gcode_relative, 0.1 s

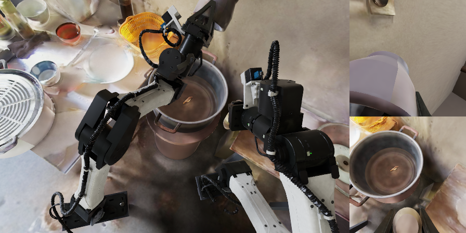R 178 -241 260, 70 -6 -71, -9 -100 0, 33. L 412 -202 397, 56 -56 61, -42 44 79, 21. Camera -28 4 727, 40 -13 -91, -20 -98 5

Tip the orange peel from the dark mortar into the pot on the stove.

T1 G91 G1 X0.0 Y0.0 Z0.0 A0.0 B0.0 C0.0 S0.0
T2 G91 G1 X0.0 Y0.0 Z0.0 A0.2 B0.1 C-0.2 S0.0
